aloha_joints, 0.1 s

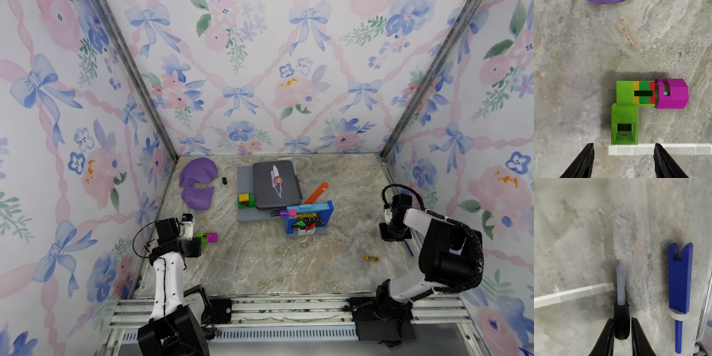R joints -19 92 46 -33 13 -15, 253 -434 24, 8 -26 -96, -10 -96 25, 16. L joints 24 54 29 -38 12 23, 215 364 80, 48 -1 -88, -2 -100 0, 52. Camera -116 85 900, 62 -1 -78, -1 -100 0
[0.426, 0.948, 0.504, -0.664, 0.211, 0.397, 0.57, -0.339, 1.602, 0.795, -0.584, 0.229, -0.271, 0.18]

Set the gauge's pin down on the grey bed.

[0.426, 0.948, 0.504, -0.664, 0.210, 0.397, 0.58, -0.339, 1.601, 0.795, -0.583, 0.229, -0.274, 0.00]
